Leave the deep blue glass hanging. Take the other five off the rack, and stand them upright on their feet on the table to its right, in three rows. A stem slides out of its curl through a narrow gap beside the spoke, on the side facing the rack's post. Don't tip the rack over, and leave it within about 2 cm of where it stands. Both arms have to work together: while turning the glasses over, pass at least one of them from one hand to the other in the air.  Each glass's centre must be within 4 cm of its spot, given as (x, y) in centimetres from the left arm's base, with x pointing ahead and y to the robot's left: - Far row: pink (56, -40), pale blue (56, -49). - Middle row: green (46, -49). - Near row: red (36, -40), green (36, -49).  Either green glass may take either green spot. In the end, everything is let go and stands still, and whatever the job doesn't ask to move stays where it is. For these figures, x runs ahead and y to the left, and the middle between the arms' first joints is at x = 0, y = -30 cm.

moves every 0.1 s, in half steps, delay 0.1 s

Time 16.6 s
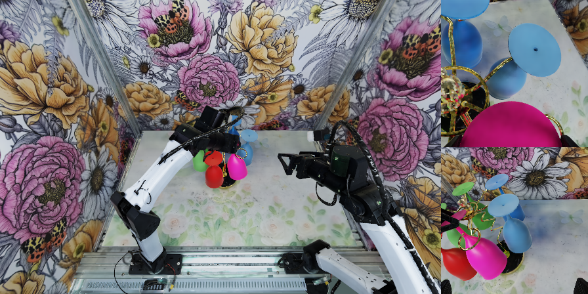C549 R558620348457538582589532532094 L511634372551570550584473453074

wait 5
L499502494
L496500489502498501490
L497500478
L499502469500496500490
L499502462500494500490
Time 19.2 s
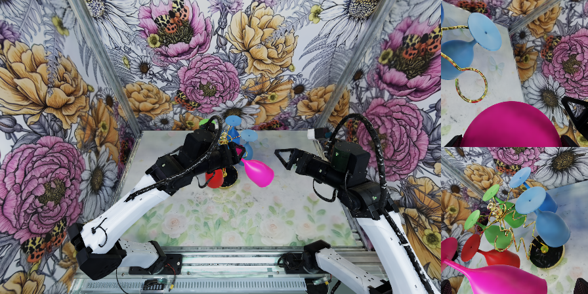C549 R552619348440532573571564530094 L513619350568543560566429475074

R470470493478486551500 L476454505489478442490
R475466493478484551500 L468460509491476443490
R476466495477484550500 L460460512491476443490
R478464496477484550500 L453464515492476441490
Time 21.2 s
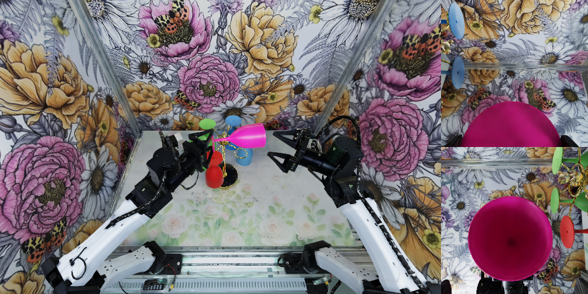C549 R540609350414501550499600497094 L493609356559502581505400500074

R498496499
R498496499
R498496499
R498496499
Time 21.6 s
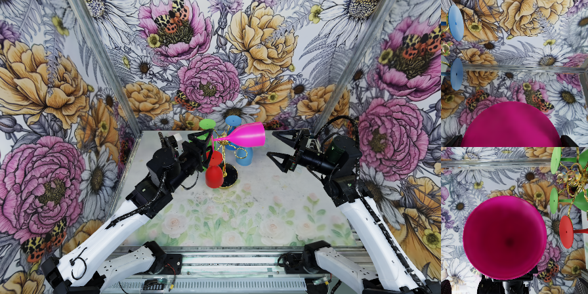C549 R540609351414501550499600497094 L493609356558501582503400499074

hold
hold
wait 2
R491492516503506500500
R481484531506514499500
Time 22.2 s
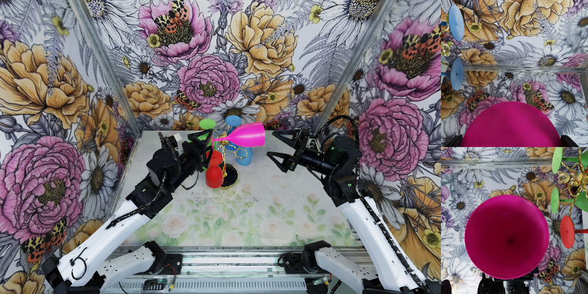C549 R540609351413500550499600497094 L493609356558501582503400499074

R462478536506510499500
R455468536509508502500
R456466532509506502500
R461472528509506502500
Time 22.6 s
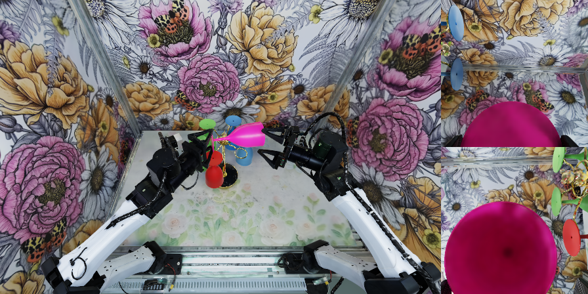C549 R531610354413502549500600496094 L493609356558501582503400499074

R469476524509506502500
R476478522507506500500
R481480518506504502500
R482482514504502501500
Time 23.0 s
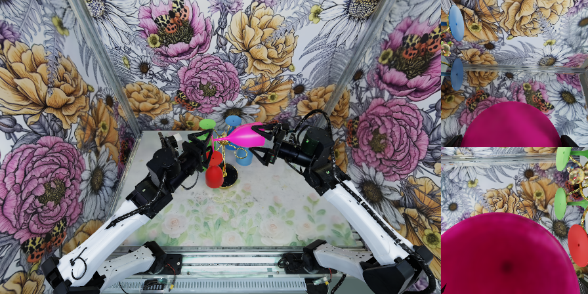C549 R525610358413503548501600495094 L493609356558501582503400500074

R490482510506502502500
R498480506506504502500
R504478505506504502500
R505478504506504502500
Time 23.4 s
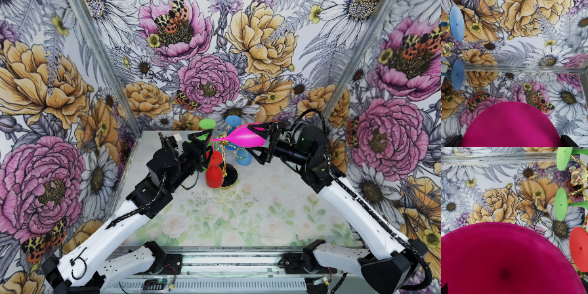C549 R522611359412503548501600495094 L493609356557502582503400500074

R503478502506504502500
R503478502506504502500
R503482502506504502460
R503488502504502501460
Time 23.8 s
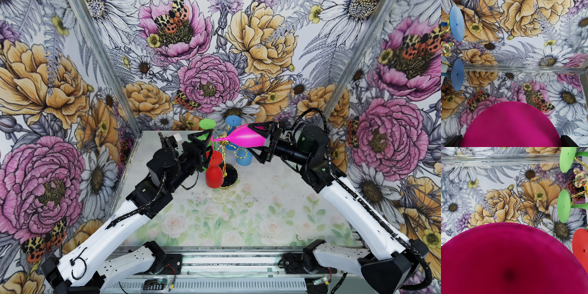C549 R523609359413502549500600496086 L493609356557502582503400500074

R502496501503500500460
R502496501503500500460
R502496501503500500460
R502496501 L501508498496500505520
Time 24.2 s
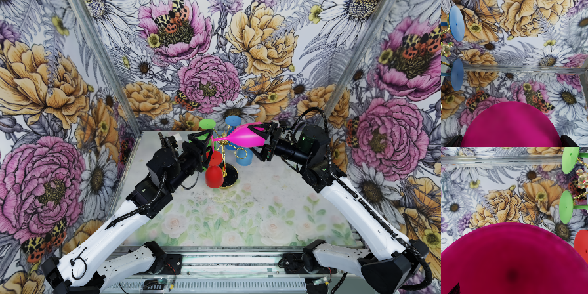C549 R523608359413502549500600497078 L493609356557502582503400500074

R502496501 L501518496492500507520
R518504486504492495490 L492524481493500510518
R535514474503484490490 L484528465493502512500
R552522494503488482490 L476524459497502518500
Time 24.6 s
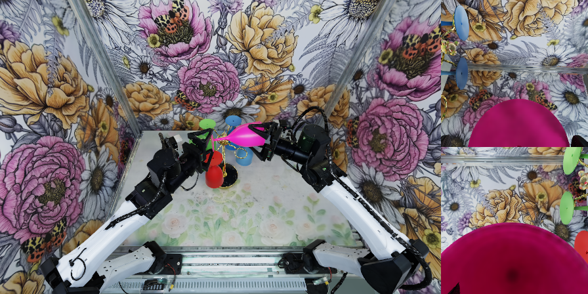C549 R524608359413502549501600499078 L492610354558504582505400501092

R557526514505492476490 L474528462499500524500
R549526522505494476490 L481534473498498526500
R542520537507494475490 L497542490496498532500
R541522549505494474490 L509546504495498536500
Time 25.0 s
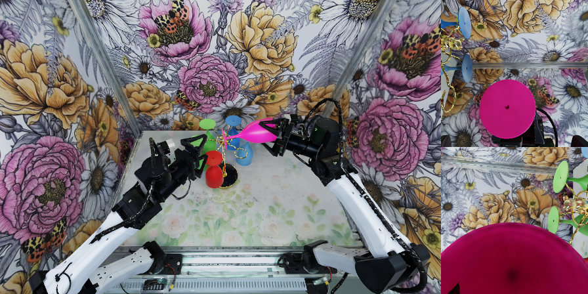C549 R533608364414506550510599505078 L488609348558505581510401499092

R542512557507496475490 L515544514494500541500
R534514538505496481490 L512528514497500533500
R533514535506496479490 L512514511499500532500
R535510539509496479490 L514508511500500533500
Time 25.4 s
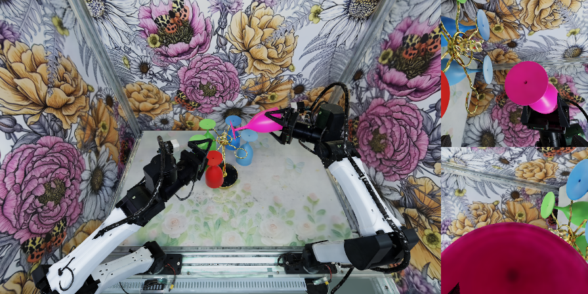C549 R540607375416512553522597512078 L490615349557516581526403501092

R544502554511496478490 L519508515501500536500
R536512542506496482490 L515512514501500531500
R535518539505496481490 L513516515500500533500
R536516542505496481490 L516516515499500537500
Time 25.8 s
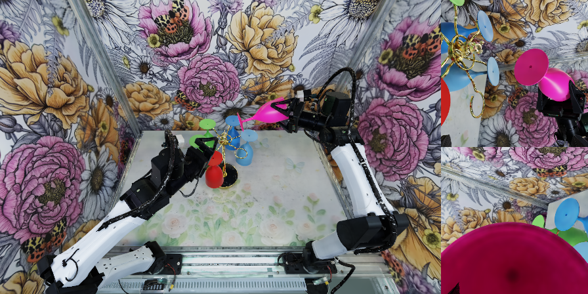C549 R547604385419515556532592521078 L493615351555522581538407499092

R543508553509498479490 L521512519501500538500
R535516539504498485490 L515514514500500533500
R535528537502496484490 L513520515501500536500
R537530541503496482490 L518520516500500540500
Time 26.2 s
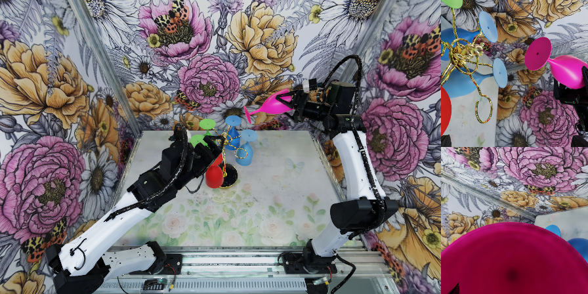C549 R554602395422518560542586529078 L497616353552529580550414498092

R543524553507498480490 L525518519500500540500
R542538557507498478490 L529522522500500546500
R539554558507496475490 L526528522500500550500
R531556549504496475490 L520526520500500546500
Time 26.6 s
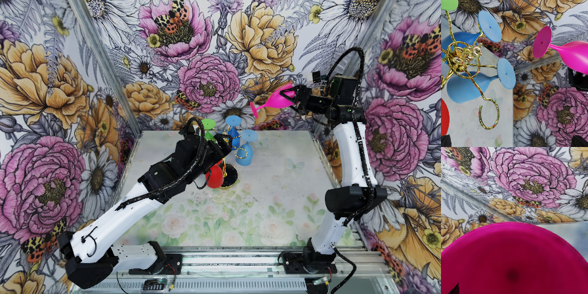C549 R561602405425520563552577537078 L502617356548536580564423496092

R519570547502494474490 L518528519499500547500
R509582547500492470490 L520530520500500550500
R502580540499492472490 L519526517500500546500
R493594535496490472490 L517530518500500546500
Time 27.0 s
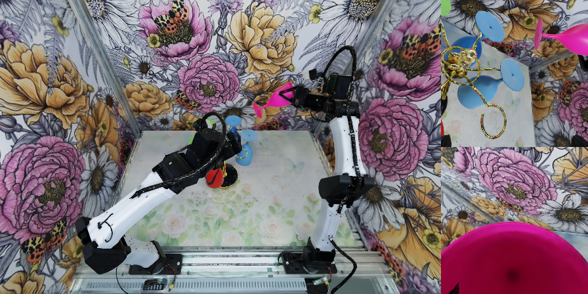C549 R564609415427525564562565545078 L508618360542543580577436494092

R488604529493490470490 L512532517499500547500
R479606527494488468490 L515528519499500547500
R479582517493490477490 L507526513499500537500
R476588512490488477490 L506532512498500539500
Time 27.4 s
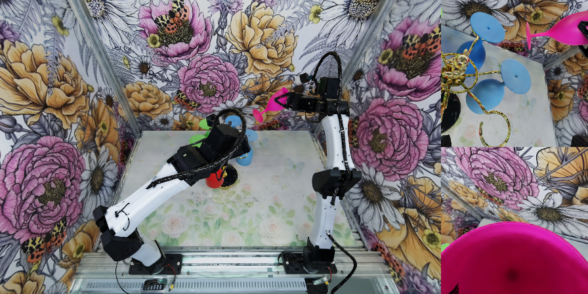C549 R564620422430535563570552549078 L513620363535549580586450492092

R474590511491488476490 L506532512498500542500
R467600513491488473490 L517528518500502543500
R470592507487490477490 L510530513499500537500
R468594506487488477490 L506536512498500542500
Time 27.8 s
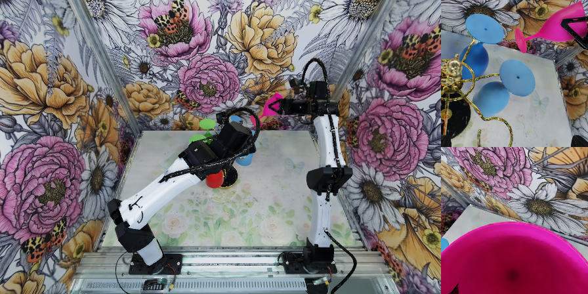C549 R560630425432543560574541554078 L516621365530552580592462490092

R469598504487488475490 L505534514500500543500
R465606506489486472490 L511532518500502546500
R471590498487488477490 L505532514500500540500
R468592493487488475490 L505536514498500542500
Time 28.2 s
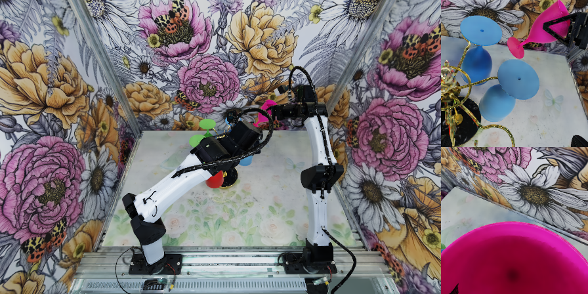C549 R555642428436551557576531558078 L520624368524555580596475488092

R466594492488486473490 L506536515500500543500
R460604492487484470490 L511534518502500547500
R469596491483488479490 L503534512500500540500
R470608490483488477490 L505536514499500537500
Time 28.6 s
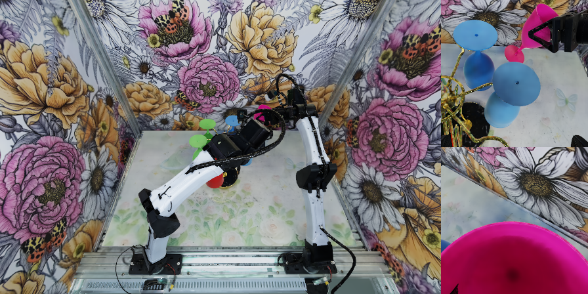C549 R550650429440559554575518563078 L524626370518556581598488487092

R471606488483486472490 L508534516502498534500
R468600489487486470490 L515530519503498532500
R456582492497482470490 L515528517502498527500
R456584492498484473490 L509526512500498523500
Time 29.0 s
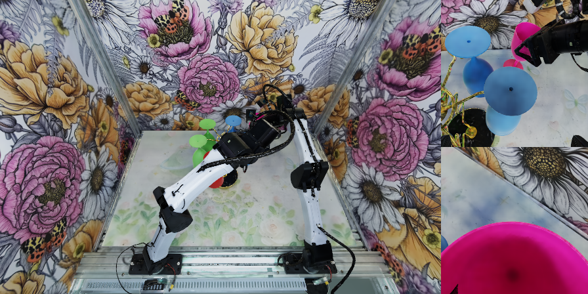C549 R545663431446568550573509568078 L529627374514555582599497485092

R461580495498486476490 L500520507501498518500
R478560496498490483490 L493516502501496516500
R487524490499494492490 L490520500498496516500
R493528487494496495490 L492520501499496514500
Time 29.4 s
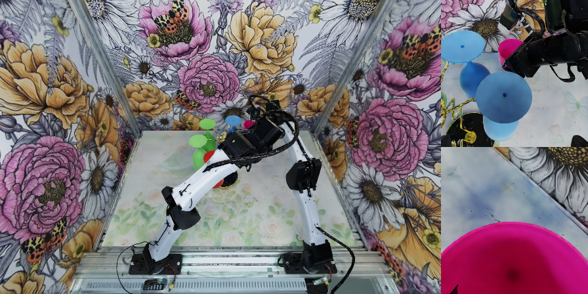C549 R539674431451573547568499573078 L530627375513554583599499485092

R494540475487498497490 L493522500498498516500
R492530471486498499490 L491528498498498516500
R489518469487498500490 L491524498496498515500
R486494472493498502490 L491518498497498510500
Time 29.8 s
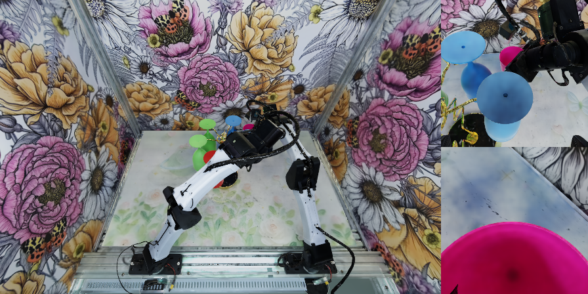C549 R540682431453576544567499574078 L530629375511555583599503485092

R487496470492498501490 L491496498
R489496469490498500490 L494498501
R490490470492498501490 L496500499
R492488471490498503490
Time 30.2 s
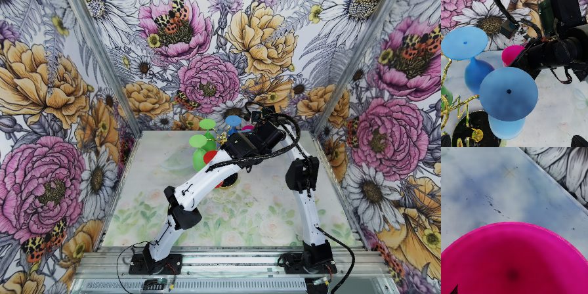C549 R539684430453577543567499574078 L530630375509555583599505486092

R493488472490498503490
R493488472490498503490
R493488472490498503490
R495490471490498503490
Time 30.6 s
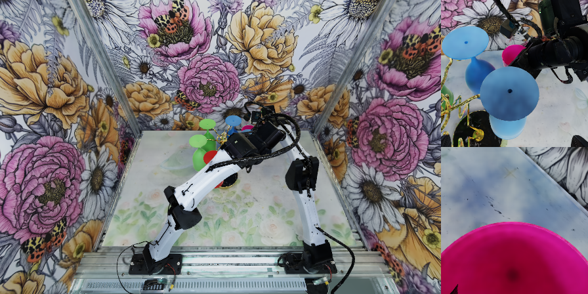C549 R538684430453577543567499575078 L530630375509555583599506486092

R494490475492498504490
R494488478495500504490
R495488484
R496492492
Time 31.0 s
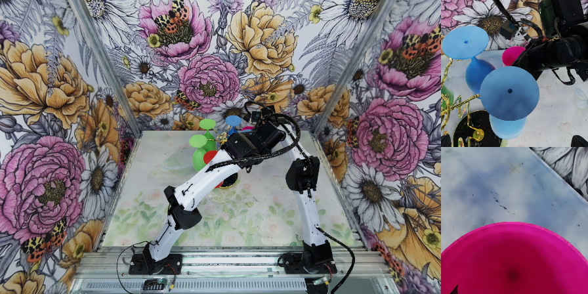C549 R538683427453579541566501575078 L530630375508555583599506486092

R496498499
R499506502
R500506503
R500506503
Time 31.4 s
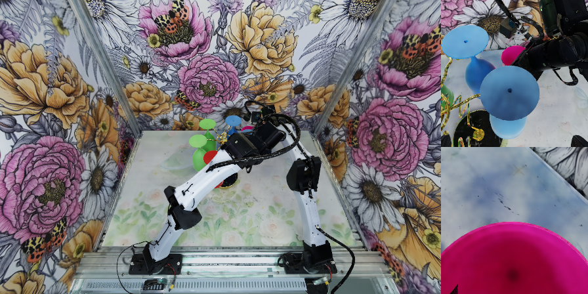C549 R538682426452578540566502575078 L530631375508555583599506486092

R500506503
R500506503
R500506503
R500506503
R500506503
R500506503
R500506503
R500506503
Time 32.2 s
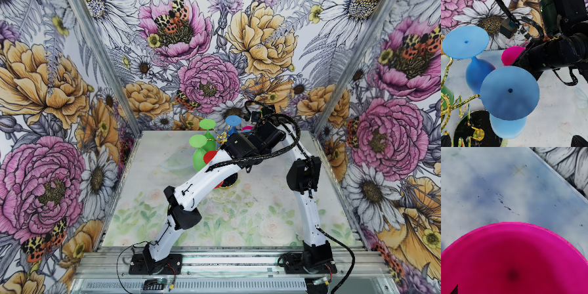C549 R537681426452578540566502575078 L529630375509555583599506486092

R502506501
R502506501
R502506501
R500506500
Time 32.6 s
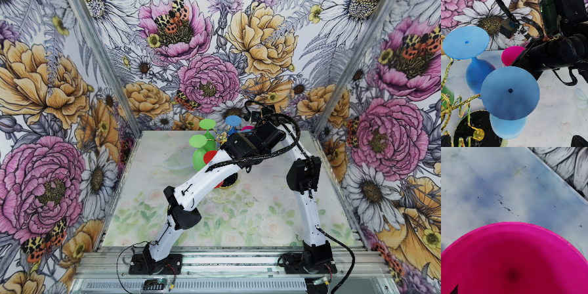C549 R537681427452578541566502575078 L529630375509555583599506486092

R500506500
R506504505502500501490 L508502526504500495500
R510502510505500504490 L514502548507502490500
R510506507 L513516565508500493500
R508500503 L507526576505498496500
R509488502506500502490 L506524568
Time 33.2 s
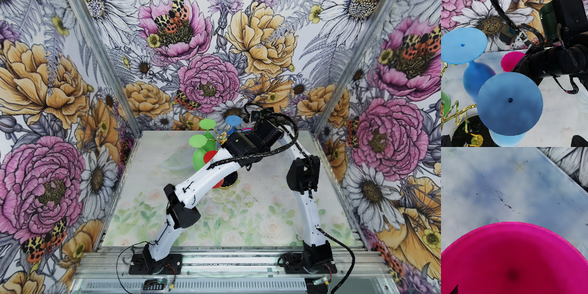C549 R537685427451578540566503575078 L529633380508554583599505487092

R511490498 L514532561
R511496498 L521544551499502502500
R511500496500502500490 L522544544
R511504496 L522542537
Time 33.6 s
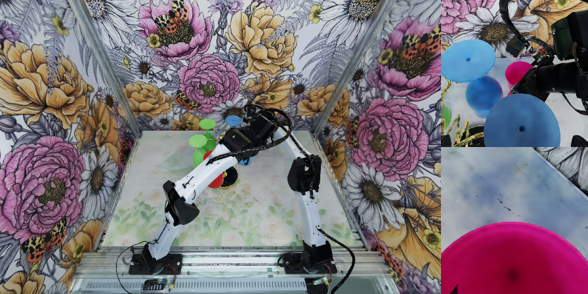C549 R537686427451577541566502575078 L528634387507553584599504489092

R512506494 L520540533498502503500
R512508494496502499490 L519536527
R513512493 L519532522
R513510493 L515528517
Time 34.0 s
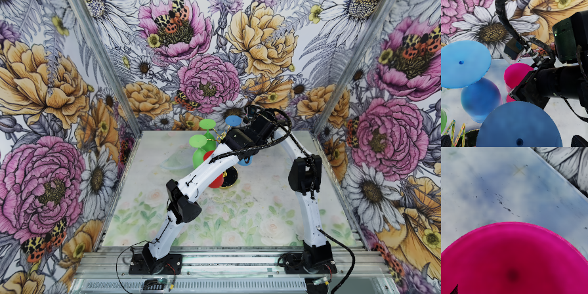C549 R537686427451576542566502575078 L529636390507553584599505489092

R513512493 L513526515
R512512494494502498490 L513524515
R512512494494502498490 L513524515
R512512494494502498490 L512522514
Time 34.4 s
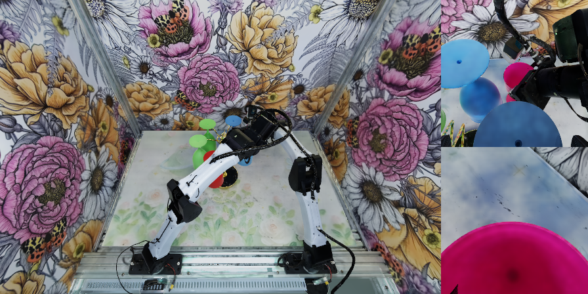C549 R537686427450576542566502575078 L529637390507553584599505489092

R512512494494502498490 L506514509
R510512493494502498490 L504502505
R510512493494502498490 L502496501
R510510493494502498517 L502496501501500498460
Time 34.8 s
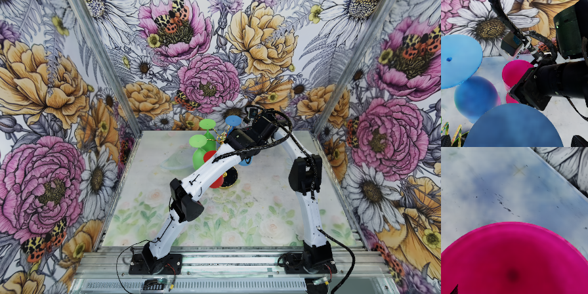C549 R537686427450576542566502575078 L530640392507554584599506488092

R510510493494502498517 L502498501500500500460
R509510494495502496515 L500500500500500500460
L498500499500500500460
R495492506 L495502496499500502460
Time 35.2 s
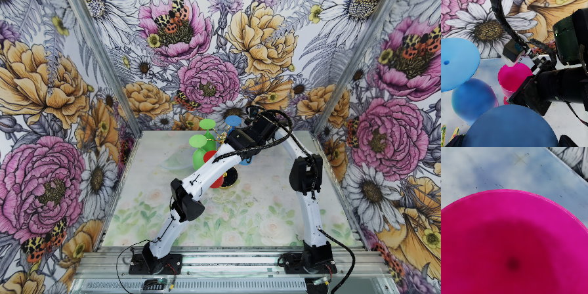C549 R539688425451578539567505574092 L531640392508554584599505488073

R492492507 L495500496
R496488499503498500500 L509474502504504491490
R499488492500496500500 L524446508510508480490
R503488490 L530436510513510477490
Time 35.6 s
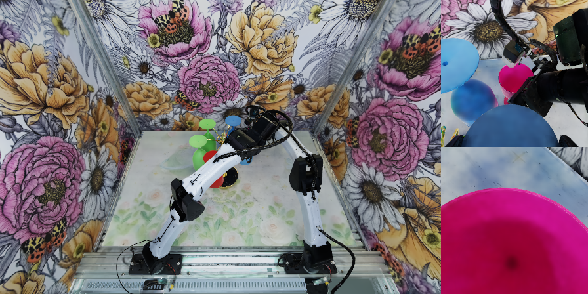C549 R539688425452579539567504574092 L532639393509553584599504487073

R507476480497496500500 L506440505513510480490
R513464473 L478470493504510491490
R524444465499496502500 L460484490500508493490
R532422461 L454448495509504484490
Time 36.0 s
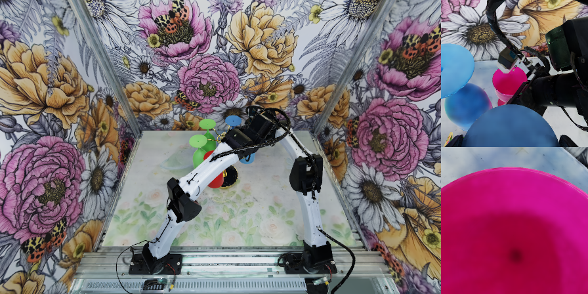C549 R541689423453581535567507574092 L531639393513554583599501483073

R532398471509496504500 L462436494513502483490
R529396479514496505500 L478444496514502485490
R519410485514496505500 L493456492511502488490
R511428488511496506500 L499462494510502490490
